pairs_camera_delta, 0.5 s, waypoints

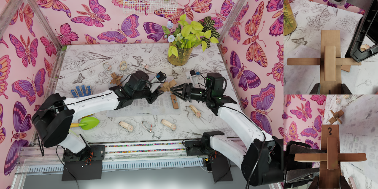R 154 -18 752, -89 -14 43, 38 30 87, 27. L 92 -21 762, 77 -9 64, 46 77 -44, 27. Camera 825, 1 -48 -88

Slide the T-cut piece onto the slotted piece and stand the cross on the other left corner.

R: position x=+2 y=+3 z=-4 rotation rx=+0.5 ry=-0.5 rz=-0.5 grip=-12 | L: position x=-1 y=-3 z=-2 rotation rx=+1.1 ry=+1.2 rz=-0.3 grip=-13
